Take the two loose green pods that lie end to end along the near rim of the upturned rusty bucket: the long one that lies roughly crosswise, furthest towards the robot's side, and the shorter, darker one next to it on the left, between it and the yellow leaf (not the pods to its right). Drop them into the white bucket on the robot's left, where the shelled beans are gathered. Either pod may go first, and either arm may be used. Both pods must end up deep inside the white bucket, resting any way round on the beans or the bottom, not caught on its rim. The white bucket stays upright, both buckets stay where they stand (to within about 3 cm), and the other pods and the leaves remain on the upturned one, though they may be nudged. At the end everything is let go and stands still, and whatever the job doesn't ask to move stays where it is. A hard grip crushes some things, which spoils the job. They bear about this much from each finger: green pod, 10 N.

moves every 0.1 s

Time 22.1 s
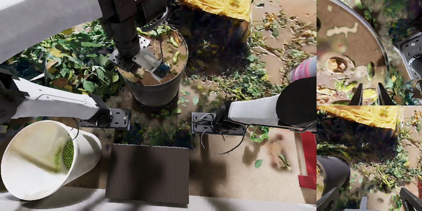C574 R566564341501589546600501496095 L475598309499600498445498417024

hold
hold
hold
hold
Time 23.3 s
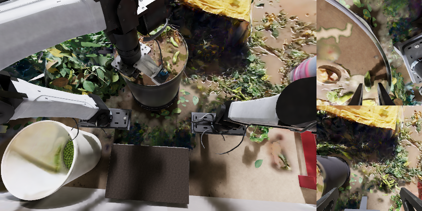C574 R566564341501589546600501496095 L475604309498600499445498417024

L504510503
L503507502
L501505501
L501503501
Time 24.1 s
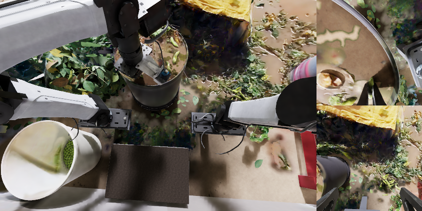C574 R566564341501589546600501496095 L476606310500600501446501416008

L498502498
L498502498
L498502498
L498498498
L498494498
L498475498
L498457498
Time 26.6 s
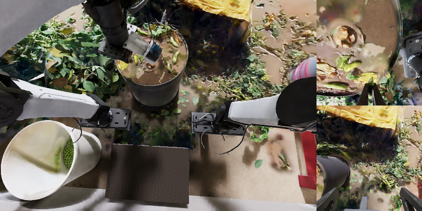C574 R566564341501589546600501496095 L465595318498600499467499406008

L441497531500472499500
L437498521500472499500
L435498515501472499500
L433499504501472499500
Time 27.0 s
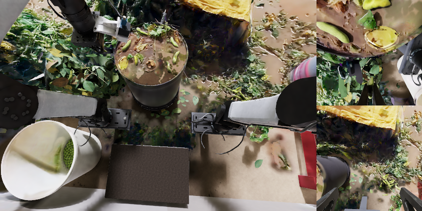C574 R566564341501589546600501496095 L443595326499600498505498400008

L433500497501473500500
L434500487501473500500
L435502480500473500500
L438503471500472500500
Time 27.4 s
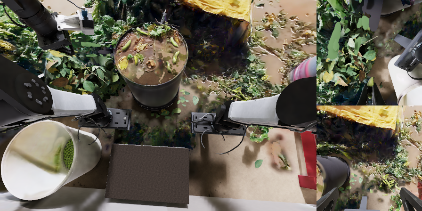C574 R566564341501589546600501496095 L419595323499600499542499409008

L441504465500473499500
L447505457500473499500
L451505453500473500500
L458505448500473500500
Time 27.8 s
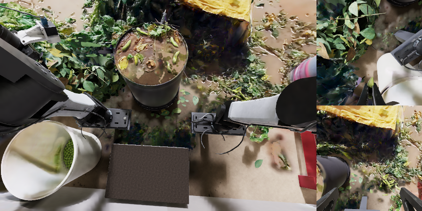C574 R566564341501589546600501496094 L399595309501600498573498432008

L462505445501473500500
L468506440501473500500
L473507438500473500500
L479509437500473500500
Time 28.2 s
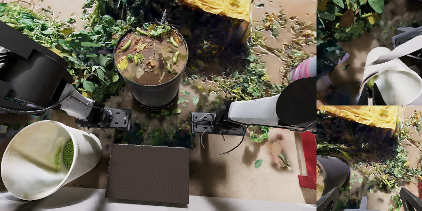C574 R566564341501589546600501496094 L388595287500600499593499463008

L482511436500473499500
L486514434500472499500
L490517433500472500500
L495521434500472501500
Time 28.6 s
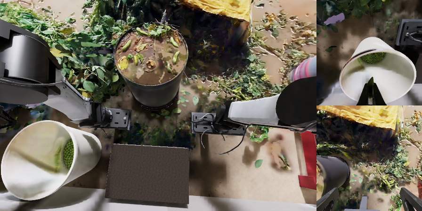C574 R566564341501589546600501496094 L384599264502600500600498500008

L500526435500472501500
L507536440500471501500
L511542443500471501500
L513550452499471502500
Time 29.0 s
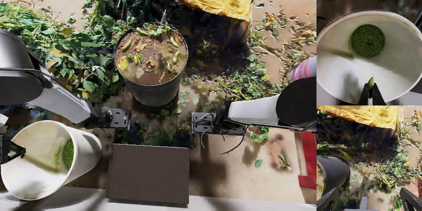C574 R566564341501589546600501496094 L389609245504600501594496534008

L511555457499470502500
L507554470498473503500
L502550477497475503500
L497536486497482504500
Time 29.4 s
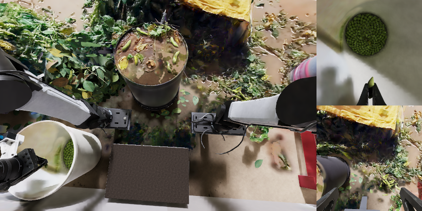C574 R566564341501589546600501496094 L393625236504600503582495558008

L494526490497486504500
L495515493497491503517
L497509497498494502517
L500506499500496501509
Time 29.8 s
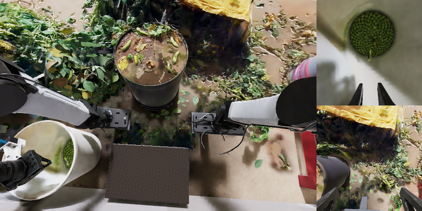C574 R566564341501589546600501496094 L391629234501600500577499564024

L502506501
L502506502
L503506502
L502505502
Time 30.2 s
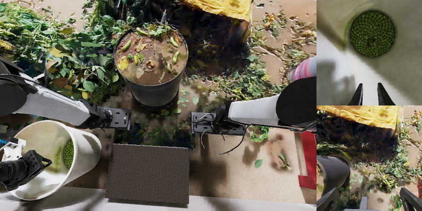C574 R566564341501589546600501496094 L392630234501600500576499565024

L502503501
hold
hold
hold
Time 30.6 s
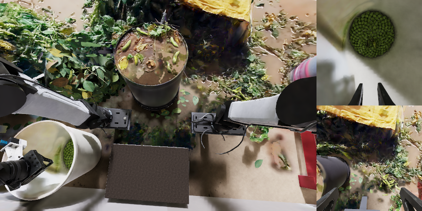C574 R566564341501589546600501496094 L392630234501600501575499566024

hold
L500491501
L500482500
L500465500
L498449499
L499439499
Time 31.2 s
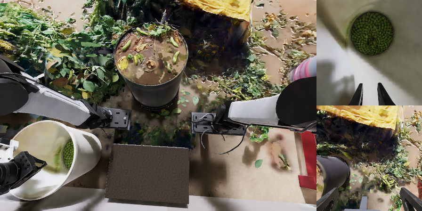C574 R566564341501589546600501496094 L391622233501600500575499566024

L503436503
L507448507
L509458509502500497500
L510474509502500497500
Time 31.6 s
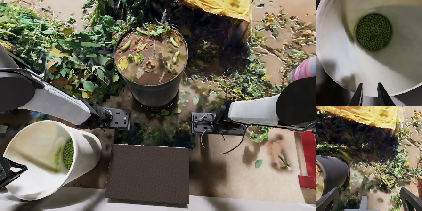C574 R566564341501589546600501496094 L390608233500600500575500566024

L508483507
L505489505
L503490503
L501490501
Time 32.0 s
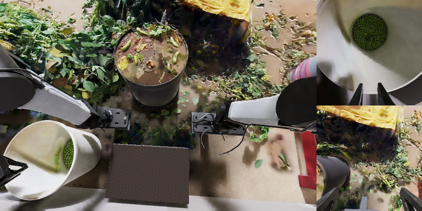C574 R566564341501589546600501496094 L392606234503600502575497566024

L500491500
L500494500
L500497500
hold
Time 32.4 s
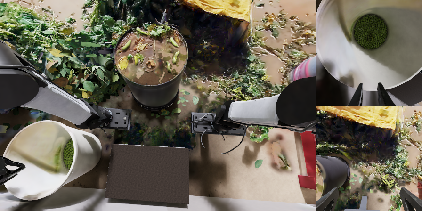C574 R566564341501589546600501496094 L392604234501600501575498566024

hold
hold
hold
hold
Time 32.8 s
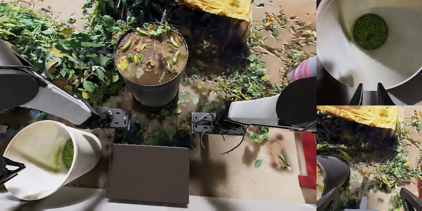C574 R566564341501589546600501496094 L392604234501600501575498566024

hold
hold
hold
hold
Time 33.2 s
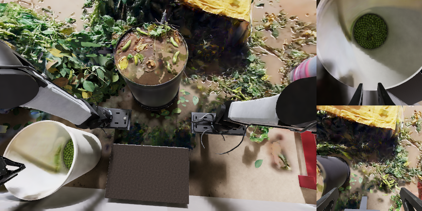C574 R566564341501589546600501496094 L392604234502600501575498566024

hold
hold
hold
hold
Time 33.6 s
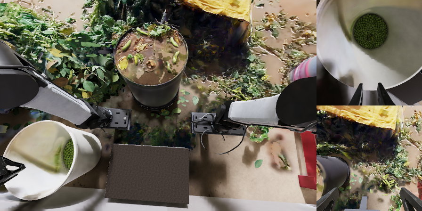C574 R566564341501589546600501496094 L392604234502600501575498566024

done
